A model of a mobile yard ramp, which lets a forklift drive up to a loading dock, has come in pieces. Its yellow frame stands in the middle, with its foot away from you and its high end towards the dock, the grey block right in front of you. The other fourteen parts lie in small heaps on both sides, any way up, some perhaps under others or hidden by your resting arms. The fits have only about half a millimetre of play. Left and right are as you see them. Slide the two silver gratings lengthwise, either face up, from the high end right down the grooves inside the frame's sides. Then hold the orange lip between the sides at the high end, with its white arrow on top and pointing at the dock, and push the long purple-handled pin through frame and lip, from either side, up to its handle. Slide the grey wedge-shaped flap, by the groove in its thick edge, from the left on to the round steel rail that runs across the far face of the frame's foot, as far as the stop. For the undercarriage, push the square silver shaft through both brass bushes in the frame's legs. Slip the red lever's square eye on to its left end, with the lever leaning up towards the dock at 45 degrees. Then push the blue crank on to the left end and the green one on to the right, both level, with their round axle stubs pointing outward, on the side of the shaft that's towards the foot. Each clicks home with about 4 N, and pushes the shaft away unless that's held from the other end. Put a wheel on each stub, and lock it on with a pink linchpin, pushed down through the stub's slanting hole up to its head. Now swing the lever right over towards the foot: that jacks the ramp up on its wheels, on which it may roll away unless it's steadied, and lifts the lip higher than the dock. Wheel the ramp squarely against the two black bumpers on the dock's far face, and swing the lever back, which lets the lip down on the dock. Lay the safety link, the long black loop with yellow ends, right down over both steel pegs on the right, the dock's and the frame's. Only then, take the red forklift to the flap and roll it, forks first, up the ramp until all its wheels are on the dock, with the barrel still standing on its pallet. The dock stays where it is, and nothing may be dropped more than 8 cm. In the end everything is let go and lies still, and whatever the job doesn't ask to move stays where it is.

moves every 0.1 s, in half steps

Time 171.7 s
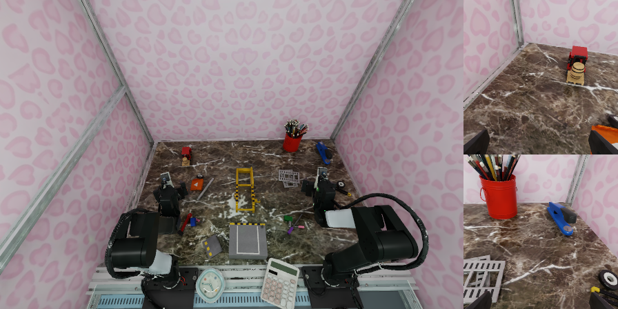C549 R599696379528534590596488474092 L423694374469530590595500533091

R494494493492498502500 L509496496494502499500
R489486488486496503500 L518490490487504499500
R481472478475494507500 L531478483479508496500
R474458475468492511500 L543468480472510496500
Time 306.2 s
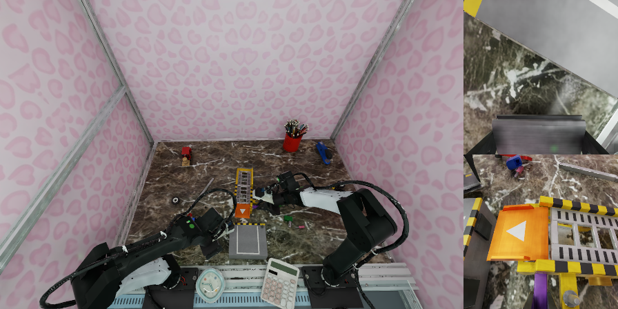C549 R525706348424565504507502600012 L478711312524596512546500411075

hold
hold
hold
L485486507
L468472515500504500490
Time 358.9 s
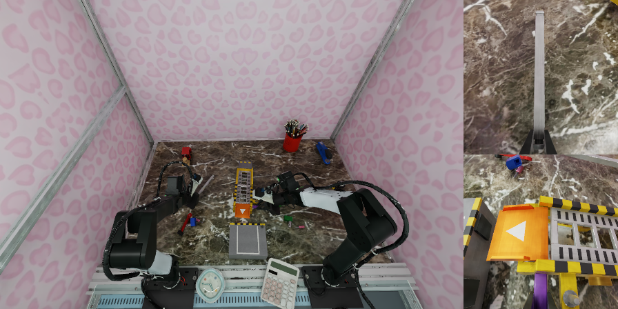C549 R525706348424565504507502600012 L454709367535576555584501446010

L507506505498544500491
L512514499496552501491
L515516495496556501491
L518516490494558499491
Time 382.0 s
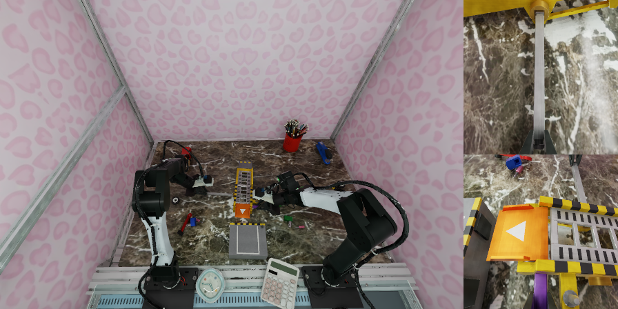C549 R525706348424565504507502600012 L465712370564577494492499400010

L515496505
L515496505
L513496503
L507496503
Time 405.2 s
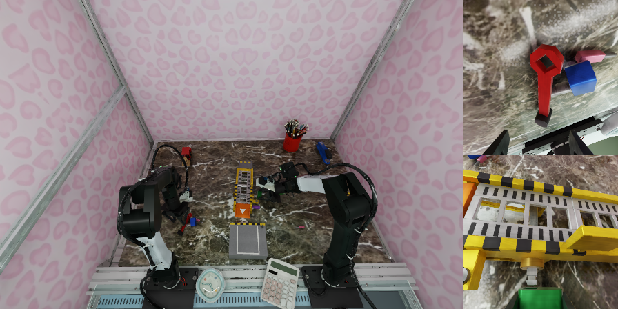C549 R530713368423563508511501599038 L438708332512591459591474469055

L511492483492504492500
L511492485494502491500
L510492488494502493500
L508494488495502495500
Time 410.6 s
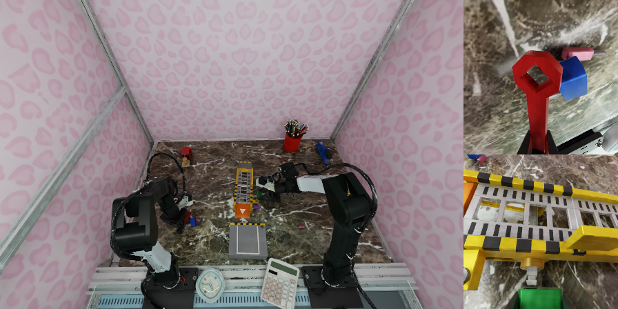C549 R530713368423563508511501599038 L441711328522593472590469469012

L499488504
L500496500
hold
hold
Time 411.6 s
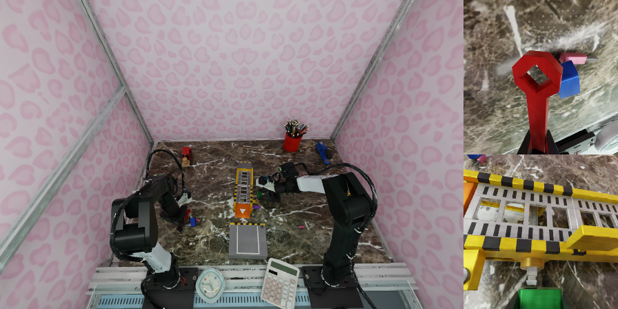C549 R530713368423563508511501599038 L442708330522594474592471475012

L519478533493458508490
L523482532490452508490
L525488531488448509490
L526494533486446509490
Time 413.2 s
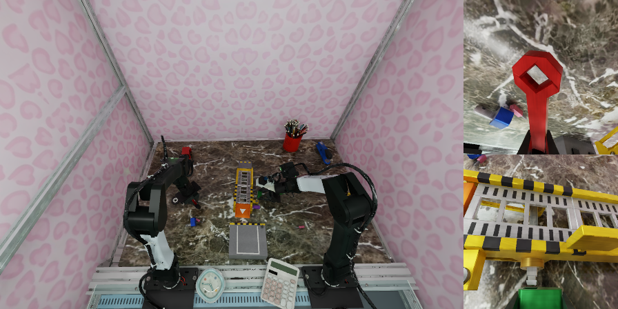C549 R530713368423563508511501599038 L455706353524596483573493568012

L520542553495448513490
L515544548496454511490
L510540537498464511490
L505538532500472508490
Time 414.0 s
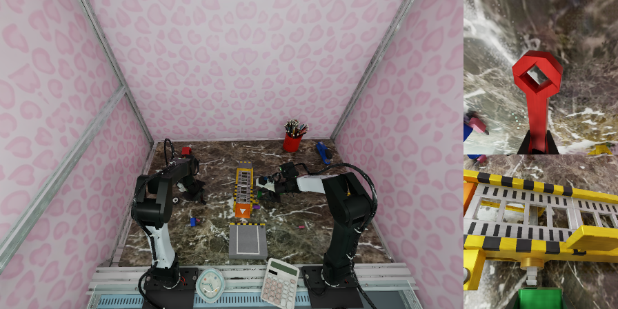C549 R530713368423563508511501599038 L459712359524596487551499586012

L497532513501496506490
L496536509501498506490
L495538507501498506490
L495536505499498506490
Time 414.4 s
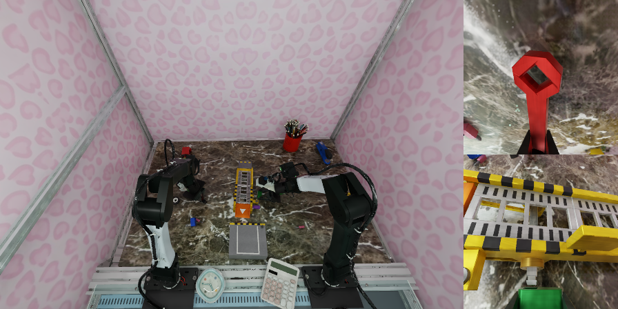C549 R530713368423563508511501599038 L459714361524596489549498587012

L496532499497500507490
L495530497497500507490
L495528497497500507490
L495528497497500507490
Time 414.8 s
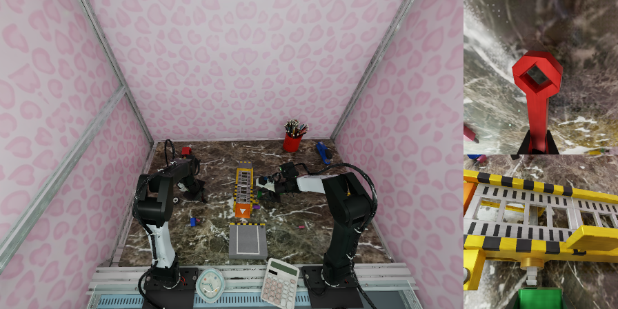C549 R530713368423563508511501599038 L459714362524596489549498587012

L495528495497500507490
L495524495497502507490
L495514497
L496508499
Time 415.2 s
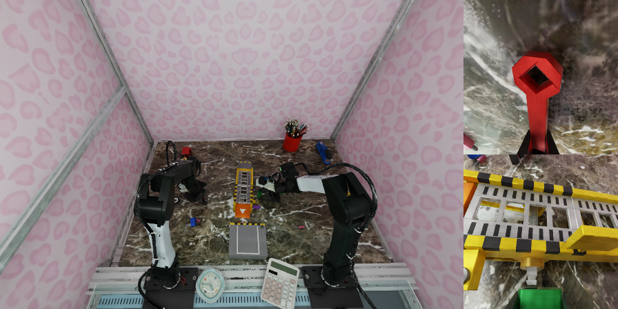C549 R530713368423563508511501599038 L459717361522597488549500587012

L496508499
L498506498
L498506498
L498506498
L498506498
L498506498
L498506498
L498506498
L498506498
L498506498
L498506498
L498506498
L498506498
L498506498
L498506498
L498504498
L498506498498500500514
L498506498498500500514
L500504498500500500512
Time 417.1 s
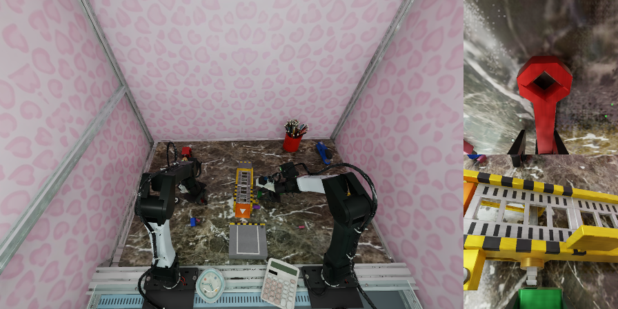C549 R530713368423563508511501599038 L459718361522597487549501587024

L500494502
L500494502
L500494502
L500490502
L500488502
L497480503
L495472503
L495458505
L495446505
L495436505504510499500
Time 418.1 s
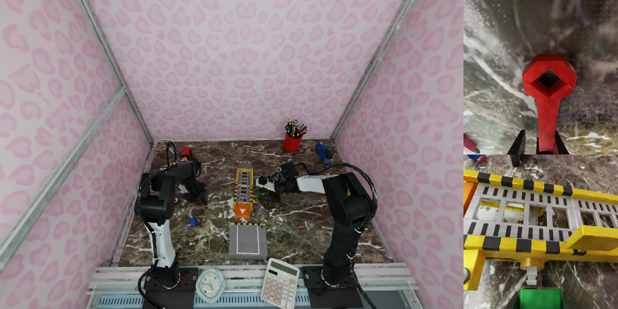C549 R530713368423563508511501599038 L459717360521597486549502587025

L498430509508516498500
L498432509512528499500
L497434507515538501500
L497436507517546502500
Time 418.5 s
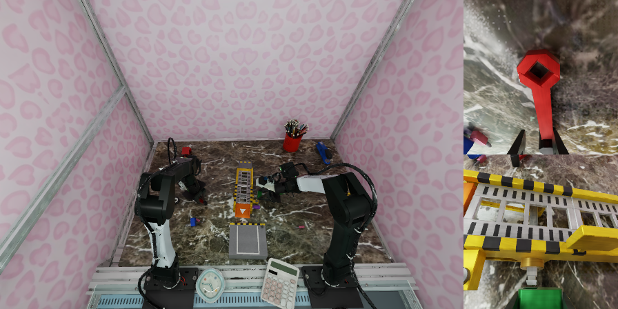C549 R530713368423563508511501599038 L458715360518597484559502581025

L498438509521552502500
L498440511521556502500
L502442510521560502500
L503444512521560504530
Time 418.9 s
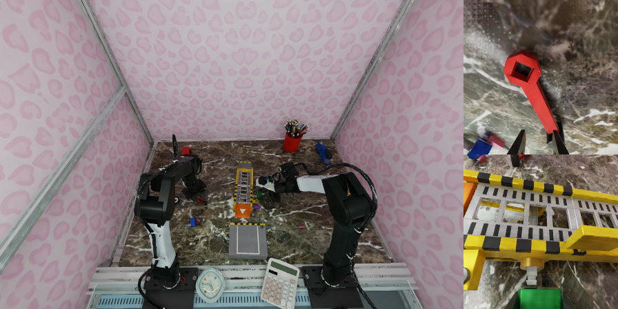C549 R530713368423563508511501599038 L457713360513598485577500564031

L501444512521560504530
L501442514521560504517
L499442515521560502500
L499444515521562502500
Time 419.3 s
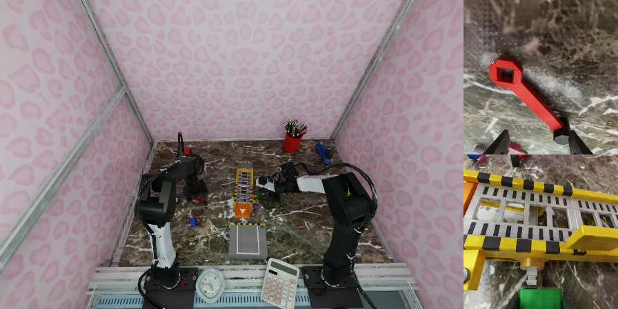C549 R530713368423563508511501599038 L456713360507599486592499540054

L501444514521562504500
L501444514519562504500
L501446514519562504500
L501450514517562504500
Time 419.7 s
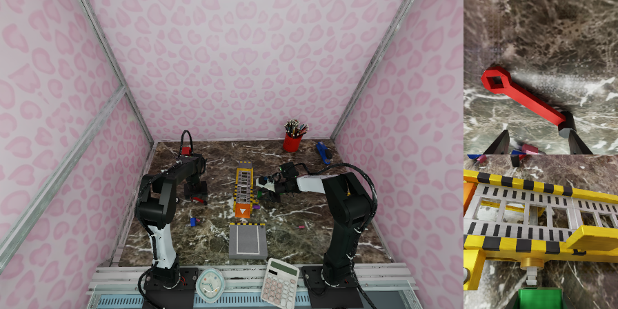C549 R530713368423563508511501599038 L456711361502599489599500513054

L499450515517560504500
L501450514515546503500
L503452514515530501500
L503452512512516499500
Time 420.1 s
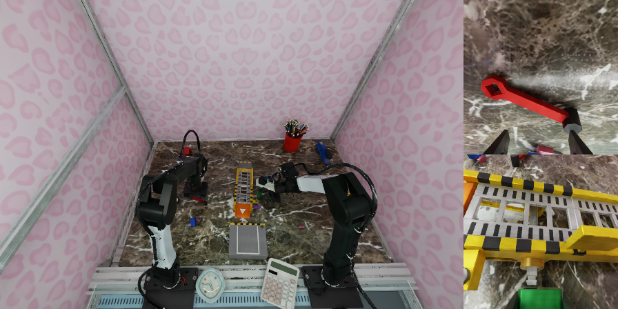C549 R530713368423563508511501599038 L455711361498599490600502493054

L505452511512510497500
L506452511512506497500
L506452511512506497500
L507458513512504497500
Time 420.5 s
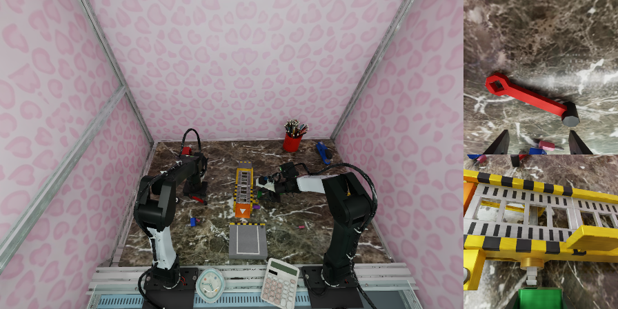C549 R530713368423563508511501599038 L455708361498600493600502490054

L505470511510502498500
L501488504
hold
hold
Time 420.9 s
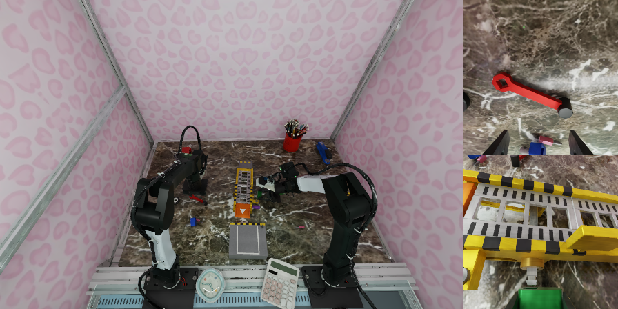C549 R530713368423563508511501599038 L456705362498600496599501490054

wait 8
L500502500500516502500
L498502500501532506500
L498502502502546508500
L498502502502552510500
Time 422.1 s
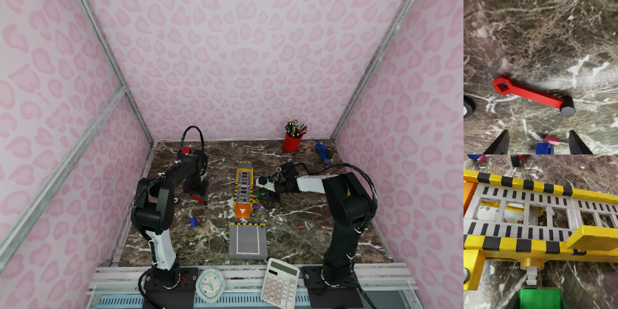C549 R530713368423563508511501599038 L456705363496600497597504477054

L497502503502556510500
L494500501503556512500
L494502501503558512500
L494500501503558512500
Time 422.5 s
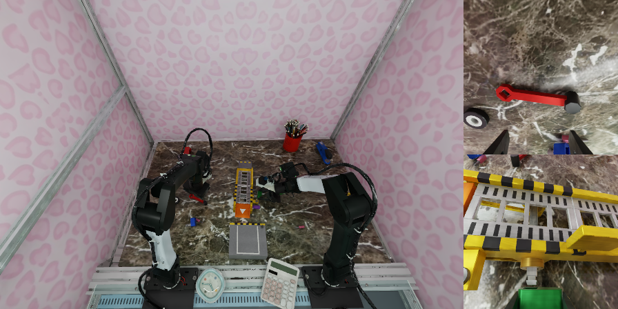C549 R530713368423563508511501599038 L455705363490599499587508452054

L497498503503558512500
L495496505503558512500
L495498505501558512500
L495498505501558512500
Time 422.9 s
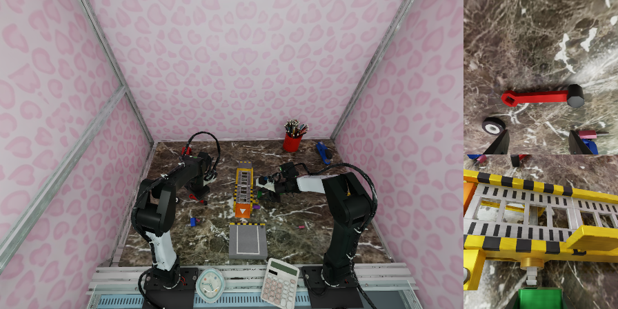C549 R530713368423563508511501599038 L455705363485599502570512430054

L495498505499558515500
L497498503499560515500
L497498505499560515500
L495500503499558515500
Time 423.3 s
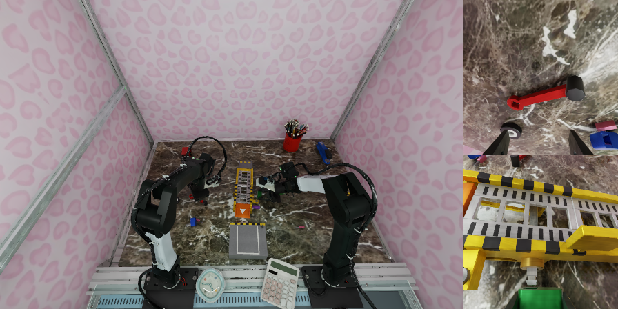C549 R530713368423563508511501599038 L454706363480598505547515413054

L495500505497558515500
L495500507497556515500
L497500507497558515500
L497500505497556515500
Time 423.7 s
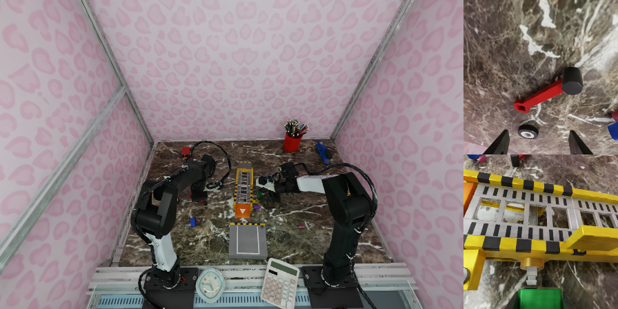C549 R530713368423563508511501599038 L454706363475596509521515403054

L497500505496556517500
L495500507496556517500
L495502507494556518500
L495502507494556518500
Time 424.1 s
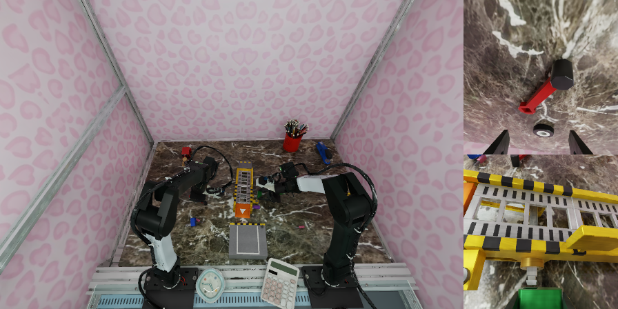C549 R530713368423563508511501599038 L453707364470595513494512401054

L495502507494556520500
L497502507494556520500
L497502507494554520500
L497502507494550518500
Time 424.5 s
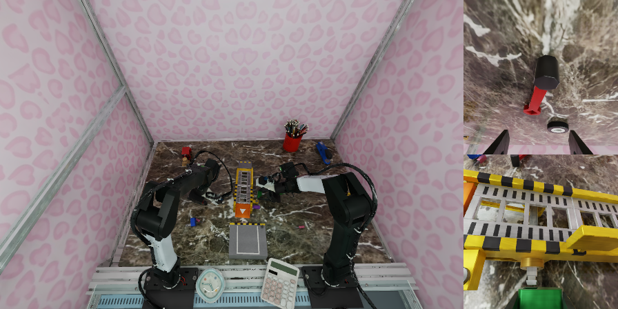C549 R530713368423563508511501599038 L453708364466592517468505405054

L497502507495542515500
L497502507497534513500
L497500505498524509500
L499498504499514504500
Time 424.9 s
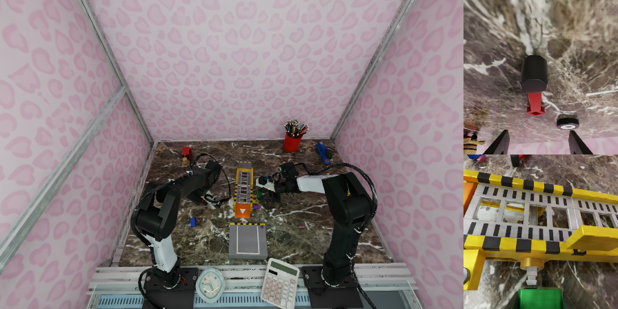C549 R530713368423563508511501599038 L453709364464591520453501411054

L500496502500508502500
L500496502
hold
hold
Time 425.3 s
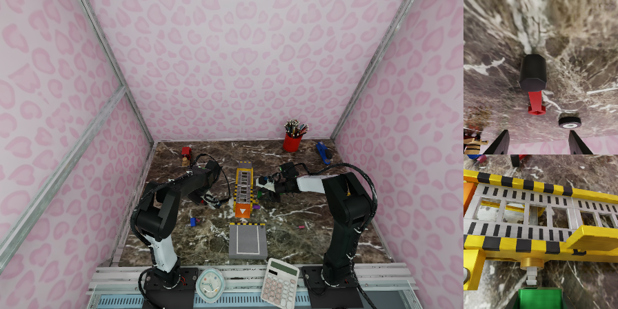C549 R530713368423563508511501599038 L453708365464591520451500413054

hold
hold
hold
hold
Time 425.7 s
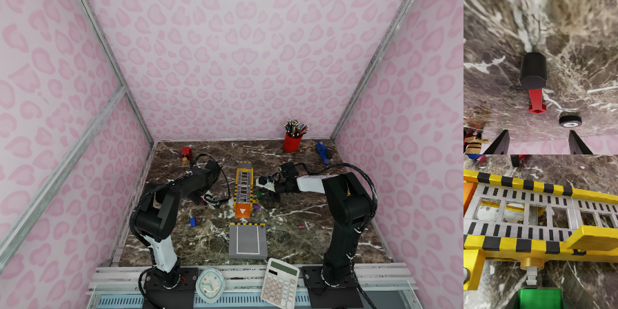C549 R530713368423563508511501599038 L452708365464591521451501413054

hold
hold
L506506499500500502479
L512512497500500502479
L516518497500500502487
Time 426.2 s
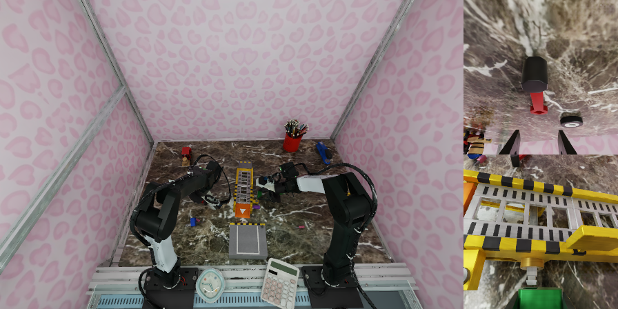C549 R530713368423563508511501599038 L454708364464590522449501414034

L518522496498498502500
L510522498
L503520497498494502500
L496528501498492502500
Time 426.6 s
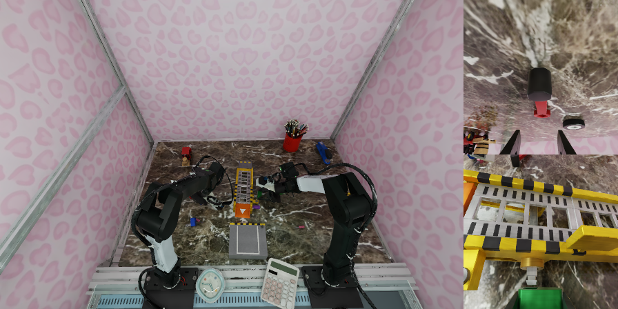C549 R530713368423563508511501599038 L456709364464590523449502414034

L490536502497492503500
L490542500497494503500
L488544501497494503500
L490538500496496501500
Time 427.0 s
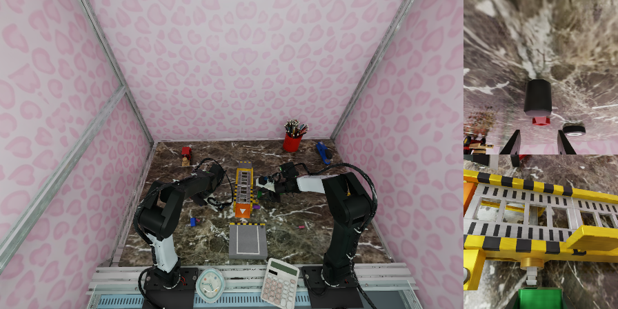C549 R530713368423563508511501599038 L455712364463590523449501414034

L491536504
L493532504
L490532502496496501500
L490530500494496501500
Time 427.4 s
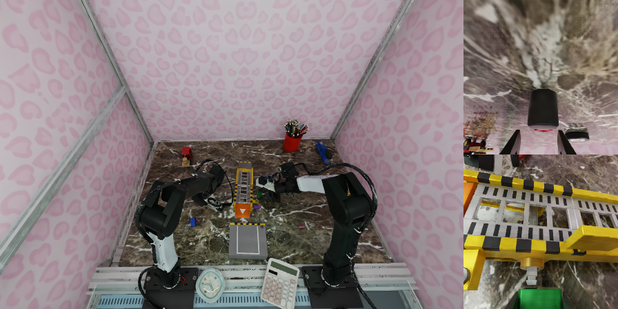C549 R530713368423563508511501599038 L456714365463590524449503414034

L489528498495496503500
L491524498495496503500
L491522498494496501500
L491520496494496501500
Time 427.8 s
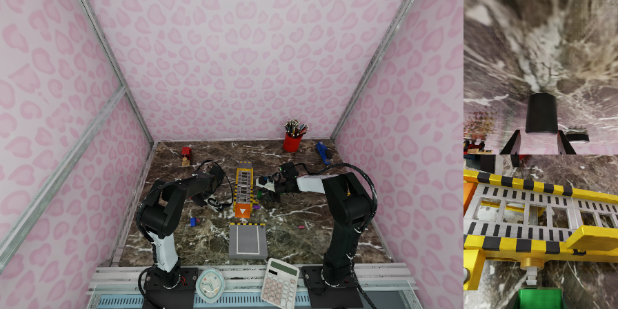C549 R530713368423563508511501599038 L455715365463590524450502414034

L491520496494496501500
L491518496494496501500
L495510497
L498504498498498500466
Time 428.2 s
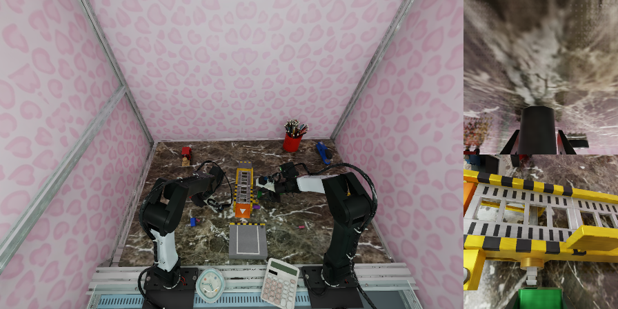C549 R530713368423563508511501599038 L454717365462590521451500413024

L500500500500500500466
L502500500500500500486
L502500500500500500489
L500500500500500500489
L502498500500500500489
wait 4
L500494500
L500488500
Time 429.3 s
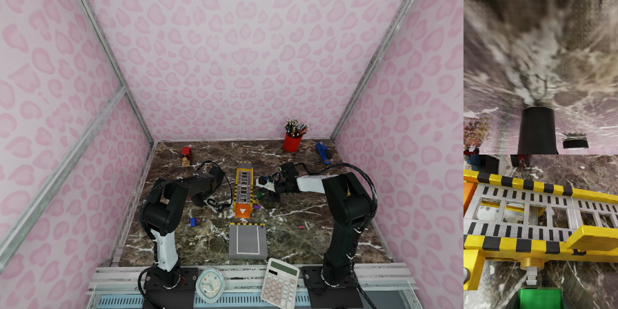C549 R530713368423563508511501599038 L454717364462590521451499413012

L500478500
L500468502
L501458506
L504450509
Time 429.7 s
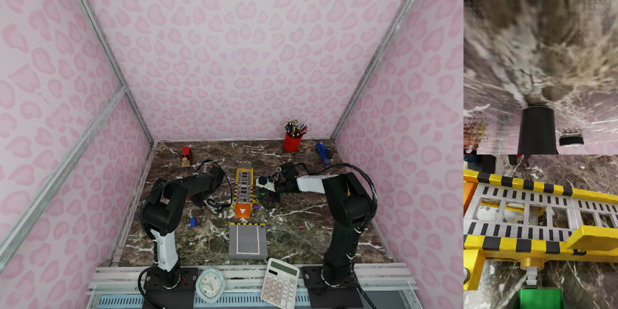C549 R530713368423563508511501599038 L454716363460590518451496413012

L506454509507500496490
L506462507507500496490
L504468507507500496490
L504474509505500497490
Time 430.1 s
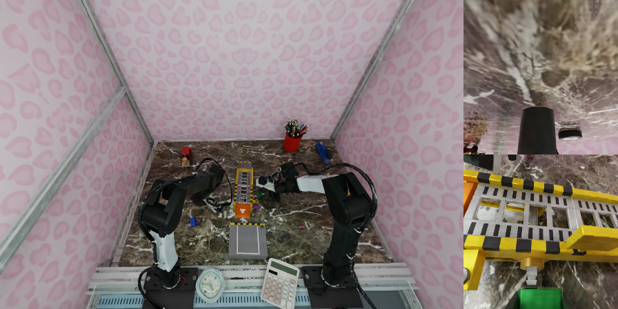C549 R530713368423563508511501599038 L454714363460590518451496413012

L504474509507500496490
L506474511507500496490
L506476511507500496490
L504482509
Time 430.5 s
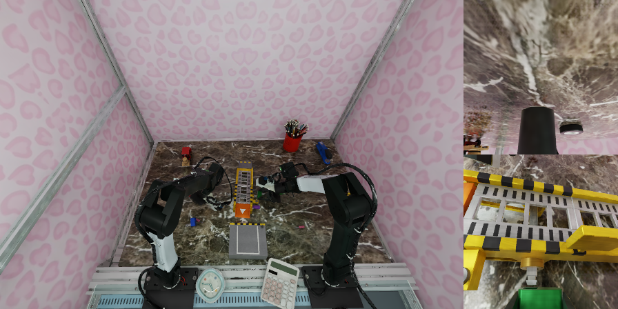C549 R530713368423563508511501599038 L454711364462590521451499413012

L501492504
hold
hold
hold
L506498499500502492490
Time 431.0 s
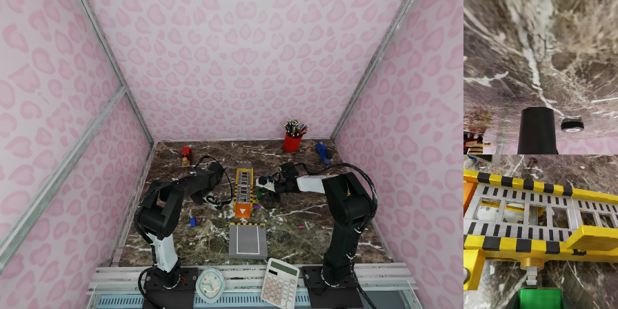C549 R530713368423563508511501599038 L454711365462590521451500413012

L510496500501504485490
L520490498502506473490
L524488497504508464490
L531492493502510454490
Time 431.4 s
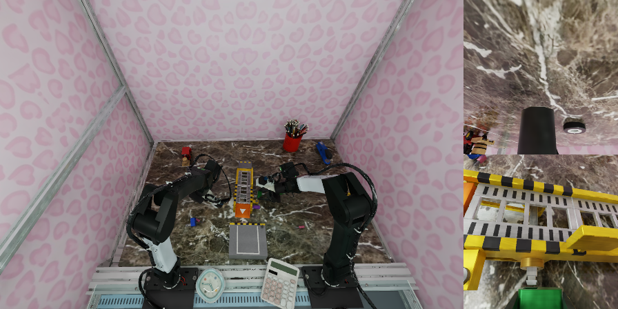C549 R530713368423563508511501599038 L456707364473593524451508413012

L538496494503514450490
L544498497505516446490
L549500498504518444490
L553498499506518441490
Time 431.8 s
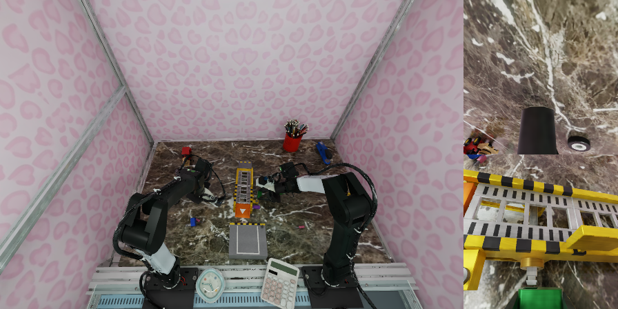C549 R530713368423563508511501599038 L459705363496596526452522415012

L555498500507518439490
L557496500509518439490
L560494501509520437490
L562490505511520436490
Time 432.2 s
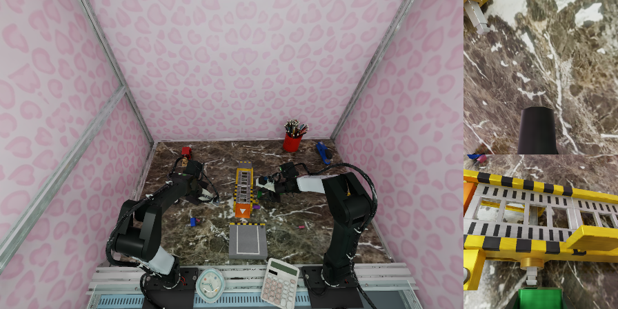C549 R530713368423563508511501599038 L464704362523593528457535417012

L562490505513520436490
L562488503515520435490
L562486503514520433490
L562482505516520433490
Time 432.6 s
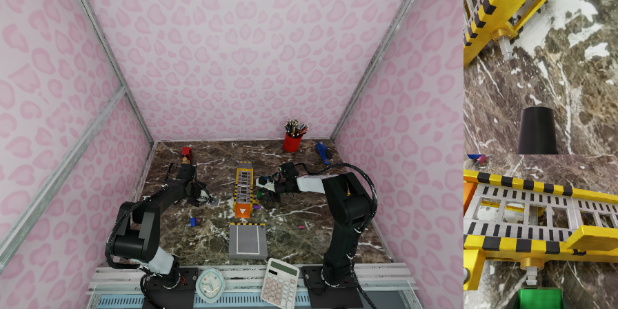C549 R530713368423563508511501599038 L470704362548583528465548419012

L561480505518520433490
L560482503518520433490
L558486502516518433490
L557492500514518433490
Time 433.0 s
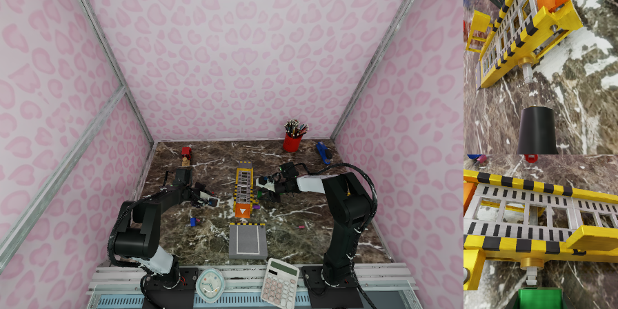C549 R530713368423563508511501599038 L476704362569565530476560424012

L557492498512518434490
L555492498512516444490
L551488499513514454490
L545486498513512464490
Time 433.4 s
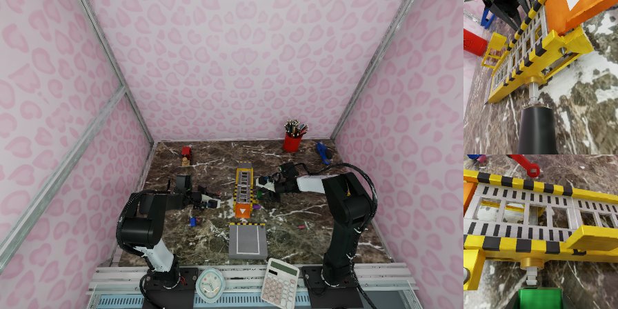C549 R530713368423563508511501599038 L481705362582548530488566426012

L538486496512512469490
L535492490507512476490
L532498489506512480490
L532502487505510485490
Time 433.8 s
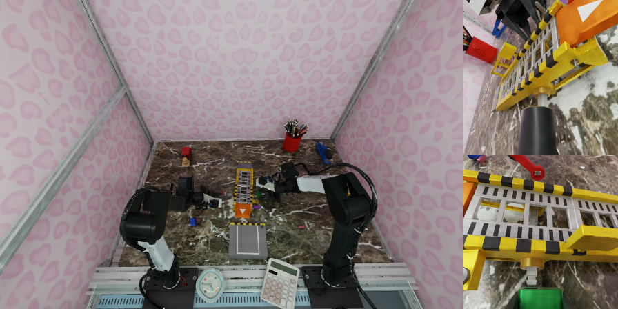C549 R530713368423563508511501599038 L485704363586541530492570429012

L530506485503510487490
L523506483502508489490
L515502486502508489490
L511502485502508491490
